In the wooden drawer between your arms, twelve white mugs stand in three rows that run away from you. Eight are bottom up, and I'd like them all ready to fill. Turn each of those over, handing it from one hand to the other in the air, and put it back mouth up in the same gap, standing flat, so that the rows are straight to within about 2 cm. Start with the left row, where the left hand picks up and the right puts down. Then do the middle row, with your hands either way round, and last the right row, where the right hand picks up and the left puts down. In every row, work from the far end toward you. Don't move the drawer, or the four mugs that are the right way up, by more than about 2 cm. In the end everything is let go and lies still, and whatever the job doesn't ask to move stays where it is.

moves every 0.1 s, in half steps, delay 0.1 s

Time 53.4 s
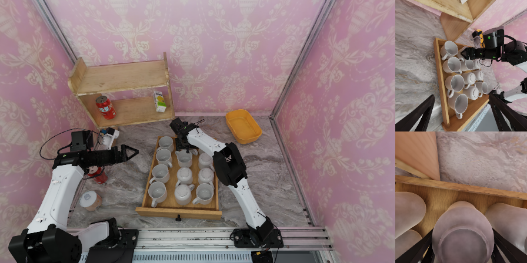C551 R485703392501592538600495508076 L430659355562558553576437481095

R510412493496500498490 L530488507497494480500
R500412500501500504490 L528488507496494478500
R494428505502500506490 L526482508497494480500
R494438499500502513490 L526482508499494478500
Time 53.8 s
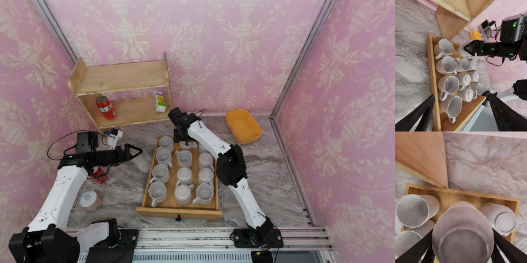C551 R484686393498591542600498508076 L435660356566555551570430484095

R493438498499504521490 L528484507497496480500
R497438492497506525490 L526484508497496480500
R496438498497508535490 L532482509497494477500
R492432503499510546490 L537484509495494474500
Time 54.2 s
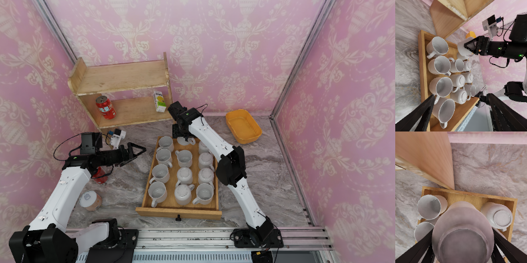C551 R482678393491591541599506508076 L439660356571550550563423487095

R493428500498512554490 L542484509494494469500
R492420499499512561490 L541478511494494469500
R487416500501512567490 L541480514493494468500
R483420500500510570490 L540480517491494469500
